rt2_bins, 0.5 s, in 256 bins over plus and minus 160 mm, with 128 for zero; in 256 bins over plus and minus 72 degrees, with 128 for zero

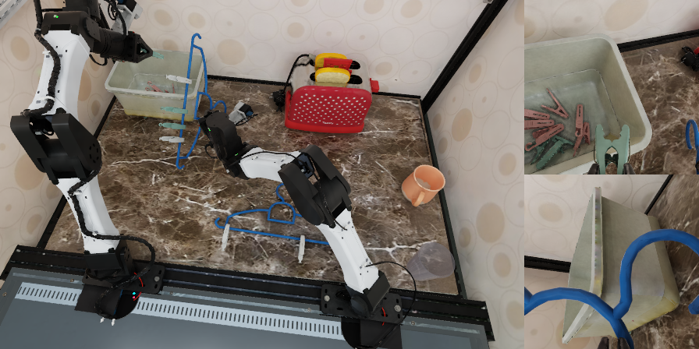R 460 161 139, 86 47 -21, -5 -33 -94, 6. L 521 322 289, 65 -38 -66, -33 -92 20, 15. Camera -148 -47 837, 51 3 -86, 11 -99 3

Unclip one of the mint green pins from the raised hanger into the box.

0 128 128 128 128 128 128 255 159 143 79 137 125 131 255
